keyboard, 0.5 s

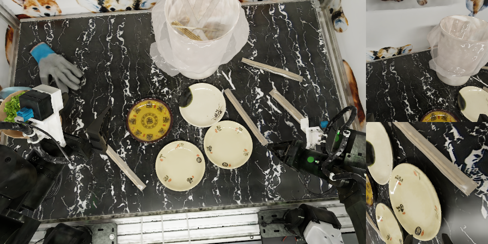R 251 656 87, -57 72 41, 69 68 -25, 25. L -193 429 139, 31 31 90, 95 -5 -31, 92. Camera 746, -1 97 24, 100 1 0

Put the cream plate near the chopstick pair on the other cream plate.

R> a7 r2 s15 k3 q1 j4 x1
